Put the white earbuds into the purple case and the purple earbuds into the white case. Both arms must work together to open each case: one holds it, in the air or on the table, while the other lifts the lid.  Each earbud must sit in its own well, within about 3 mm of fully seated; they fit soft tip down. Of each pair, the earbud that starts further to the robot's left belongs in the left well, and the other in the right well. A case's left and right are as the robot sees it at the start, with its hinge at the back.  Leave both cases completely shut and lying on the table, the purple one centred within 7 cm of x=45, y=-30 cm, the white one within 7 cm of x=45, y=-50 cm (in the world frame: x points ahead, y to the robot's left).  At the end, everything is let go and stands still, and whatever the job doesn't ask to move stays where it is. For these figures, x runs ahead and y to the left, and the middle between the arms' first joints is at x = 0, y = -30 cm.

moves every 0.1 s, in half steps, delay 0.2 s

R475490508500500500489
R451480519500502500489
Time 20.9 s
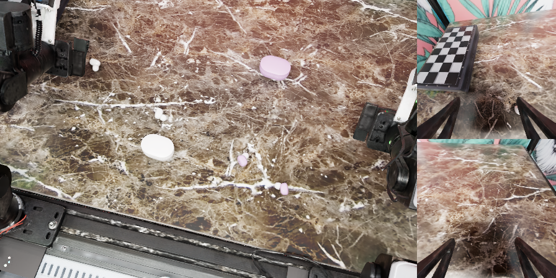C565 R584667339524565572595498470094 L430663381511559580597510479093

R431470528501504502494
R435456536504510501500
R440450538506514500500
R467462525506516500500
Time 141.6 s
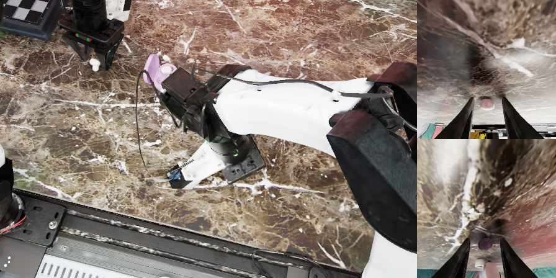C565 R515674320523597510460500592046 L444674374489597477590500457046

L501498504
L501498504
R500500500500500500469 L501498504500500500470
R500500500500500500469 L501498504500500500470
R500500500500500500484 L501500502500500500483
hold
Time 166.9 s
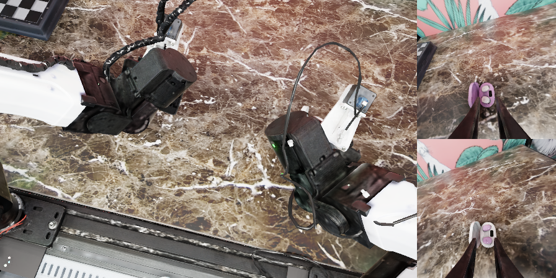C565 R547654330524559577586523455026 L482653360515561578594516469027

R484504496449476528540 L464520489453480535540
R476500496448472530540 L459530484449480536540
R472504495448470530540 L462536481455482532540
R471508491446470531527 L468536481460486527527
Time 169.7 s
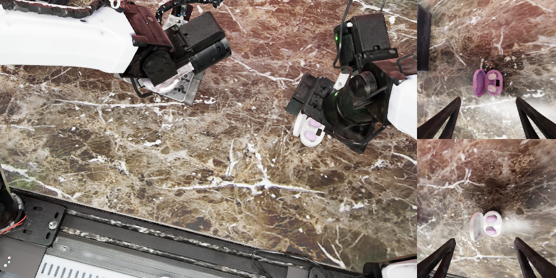C565 R545660333486595529586526457092 L478660359488584554593528476091

R494508491495496503500
R494508491495496503500
R494508491495496503500
R496506491495496503500
R496504493
R498504492
R500504494
R500504494
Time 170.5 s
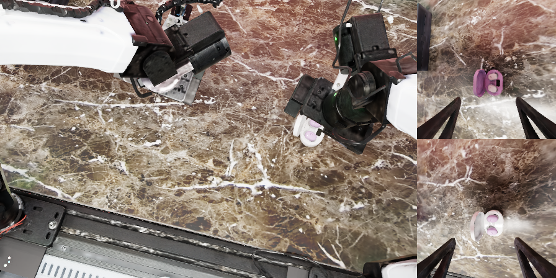C565 R544660333484595528586527458092 L477660359488584553593528476091

R502502493
R502502493
R502502493
R502502493
R502502493
R500502494
R501502496
hold
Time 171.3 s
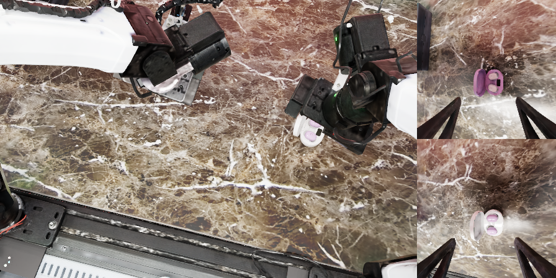C565 R545660333484595527587527458092 L477660359488584553593528476091

hold
hold
R499504498496500493460
R499508496492500486460
R499510498490500478460
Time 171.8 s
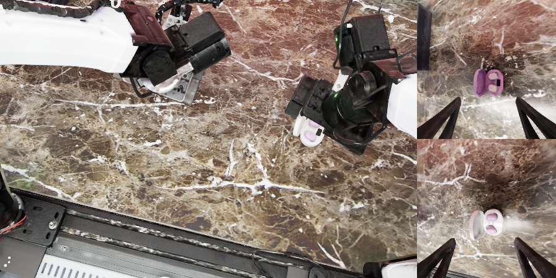C565 R545661332484595526587527458073 L477660359488584553593528476091

R499506502491502473460
R502498508496504476463
R513504501494508477483
R521506494493510479500
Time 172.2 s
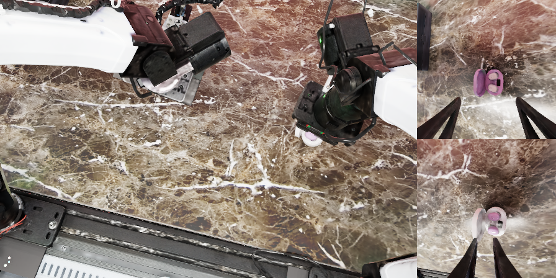C565 R542662332489597522590519460008 L477660359488584553593528476091

R521508493494508483500
R515506500499506488500
R508504508502506493500
R506512509502504493500
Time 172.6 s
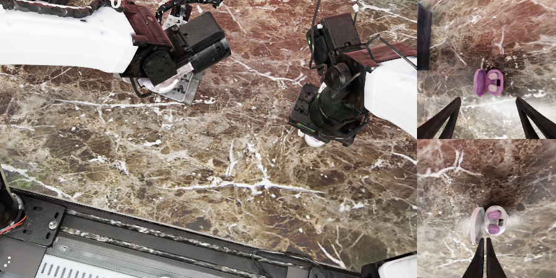C565 R544664331495598518590512458002 L477660359488584553593528476091

R506518509503504495500
R506520509503504495500
R506516507503504495500
R504514509503504495500
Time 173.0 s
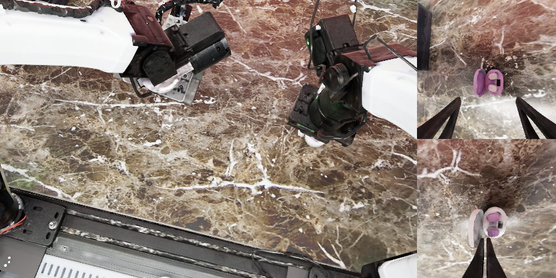C565 R544666331496598518590511458002 L477660359488584553593528476091

R504516509505504495500
R504514507503504495500
R505514505503504495500
R506510507503504495500
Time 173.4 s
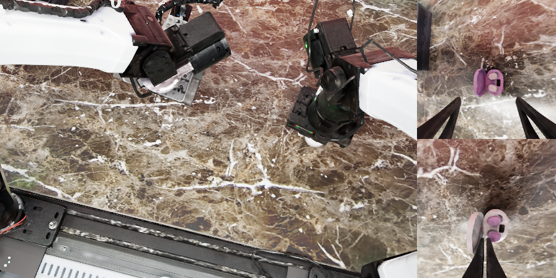C565 R544668332496598518590511458002 L477660359488584553593528476091

R506508507503504495500
R505506505503504495500
R505506503503504495500
R505504503503504495500
